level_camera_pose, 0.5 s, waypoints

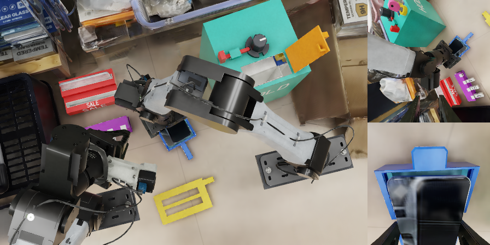R -42 1124 201, 10 100 1, 87 -9 49, 73. L -117 812 105, 44 73 52, -21 65 -73, 26. Camera 1157, 0 99 17, 100 0 0
R490781300510600501587491549073 L471703276544573552479565427026

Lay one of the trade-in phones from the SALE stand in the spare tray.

R489784300509600501587492549032
